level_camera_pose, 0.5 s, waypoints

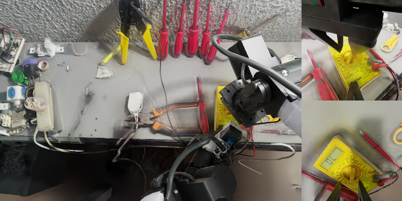R 183 555 101, 2 100 4, 57 2 -82, 26. L 154 573 43, 52 44 73, 81 2 -59, 0. Camera 609, -5 98 21, 100 5 0
R546639275502600504557502418026 L538643261552544573581502441000

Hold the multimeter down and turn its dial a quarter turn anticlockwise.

R546643275500600499552499415026 L538648261550547573581503442000
